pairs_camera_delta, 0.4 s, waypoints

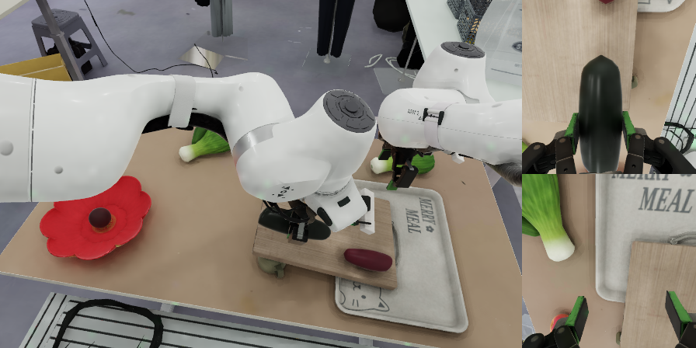R 305 0 832, -7 59 80, 1 80 -60, 81. L 68 101 697, -11 52 85, -19 82 -53, 45. Camera 744, 0 -66 -75

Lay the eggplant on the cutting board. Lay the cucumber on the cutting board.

R: position x=+37 y=-73 z=+72 rotation rx=+1.8 ry=+0.2 rz=-6.4 grip=-1 | L: position x=+11 y=+40 z=+35 rotation rx=+0.0 ry=-0.1 rz=-0.2 grip=-40
